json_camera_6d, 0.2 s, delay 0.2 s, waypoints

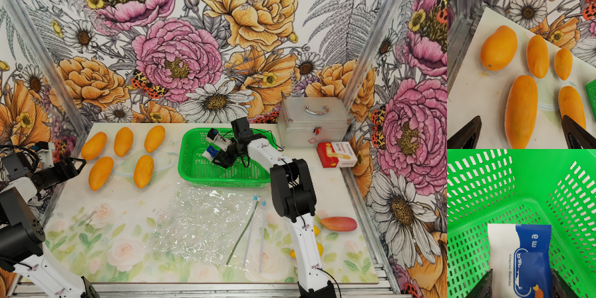R -18 29 1057, -58 22 78, 48 -68 56, 61. L -532 63 939, 26 -27 93, 88 -34 -34, 89. Camera 878, 1 -65 -76
{"right": {"position": [-0.018, 0.029, 1.057], "rotation": [-0.654, -0.700, -0.288, 0.481, -0.678, 0.555], "gripper": 0.061}, "left": {"position": [-0.532, 0.063, 0.939], "rotation": [-0.408, -0.901, -0.144, 0.876, -0.342, -0.341], "gripper": 0.089}}

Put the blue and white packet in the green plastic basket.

{"right": {"position": [-0.031, 0.046, 1.074], "rotation": [-0.632, -0.707, -0.317, 0.456, -0.671, 0.585], "gripper": 0.058}, "left": {"position": [-0.532, 0.063, 0.939], "rotation": [-0.396, -0.906, -0.149, 0.881, -0.329, -0.340], "gripper": 0.088}}
